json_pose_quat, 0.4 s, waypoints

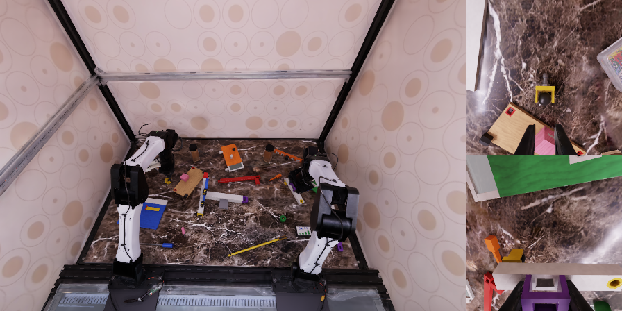R 373 -339 76, 21 11 -97, -88 -41 -24, 38. L 439 269 76, -3 16 -99, 98 17 -1, 22. Camera -121 -72 885, 64 2 -77, 2 -100 -1
{"right": {"position": [0.373, -0.339, 0.076], "rotation": [0.105, -0.836, 0.535, -0.058], "gripper": 0.038}, "left": {"position": [0.439, 0.269, 0.076], "rotation": [0.064, -0.641, -0.763, -0.049], "gripper": 0.022}}

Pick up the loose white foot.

{"right": {"position": [0.376, -0.339, 0.082], "rotation": [0.107, -0.836, 0.534, -0.065], "gripper": 0.000}, "left": {"rotation": [0.063, -0.642, -0.763, -0.050]}}
